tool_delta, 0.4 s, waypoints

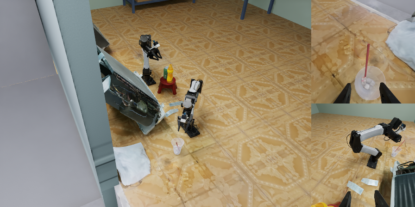R 31 1022 1802, 71 35 -61, -66 1 -75, 37. L 186 1242 1194, -28 59 -76, -94 -1 33, 45. Camera 1460, 0 64 77, 100 0 0

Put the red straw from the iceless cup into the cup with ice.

R500500500499500500501 L500501498499499501499
